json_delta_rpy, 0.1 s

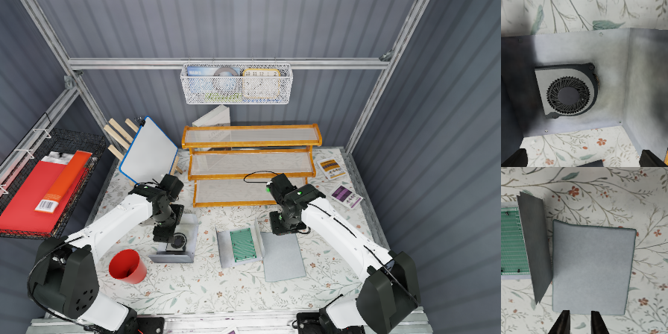R 256 -169 152, 16 6 -99, 14 -99 -4, 17. L 286 200 99, 9 -1 -100, 99 -12 9, 83. Camera -79 -46 880, 63 -3 -77, -3 -100 1

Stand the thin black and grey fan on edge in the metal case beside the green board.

{"right": {"position": {"x": -0.5, "y": -0.8, "z": 1.0}, "rotation": {"roll": 0.0, "pitch": -1.0, "yaw": 0.0}, "grip": 0.19}, "left": {"position": {"x": 1.8, "y": 4.9, "z": -5.4}, "rotation": {"roll": 0.9, "pitch": -0.2, "yaw": 0.4}, "grip": 0.88}}
